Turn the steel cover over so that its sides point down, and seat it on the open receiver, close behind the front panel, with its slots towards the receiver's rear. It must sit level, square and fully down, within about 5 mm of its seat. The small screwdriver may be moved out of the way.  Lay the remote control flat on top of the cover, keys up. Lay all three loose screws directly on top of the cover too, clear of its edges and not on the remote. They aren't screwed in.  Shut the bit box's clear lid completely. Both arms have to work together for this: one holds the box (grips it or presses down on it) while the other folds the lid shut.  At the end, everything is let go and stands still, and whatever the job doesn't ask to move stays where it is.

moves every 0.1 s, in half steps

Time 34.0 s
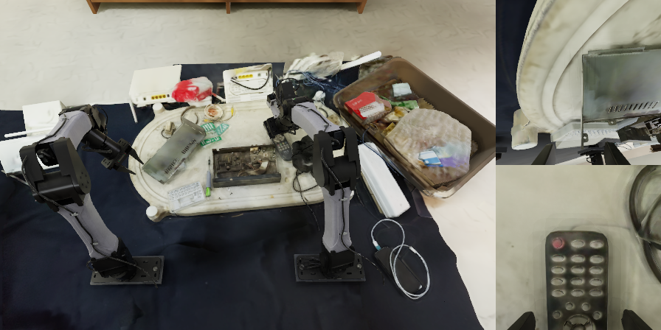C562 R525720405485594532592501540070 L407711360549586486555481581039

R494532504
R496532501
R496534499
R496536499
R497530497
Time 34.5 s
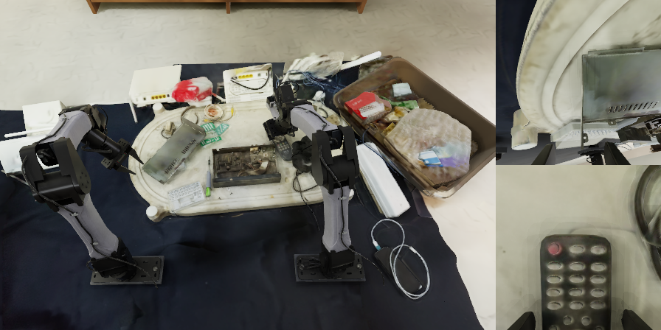C562 R525724406485593532592501540070 L407711360549586486555481581039

R497524497
R497518497
R496514499
R497516497
R497516497
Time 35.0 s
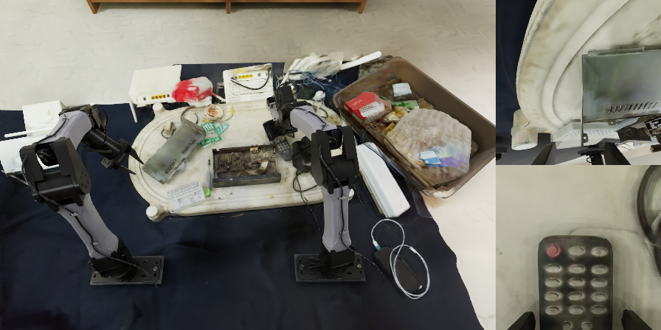C562 R525724406485593533592501540070 L407711360549586486555481581039

R497514497
R496506499
hold
hold
hold
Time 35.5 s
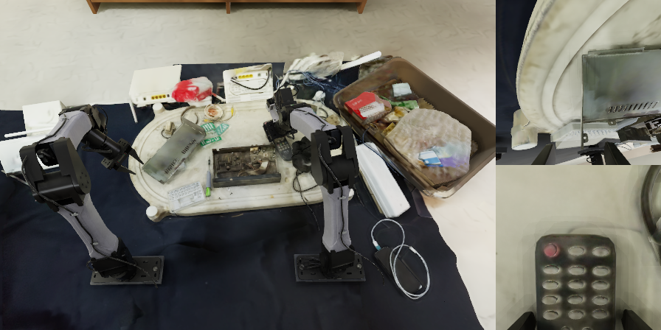C562 R525726406485593533592501540070 L407711360549586486555481581039

hold
hold
R501500498500500500495
R501500498500500500495
R501500498500500500490
R500496500500500500490
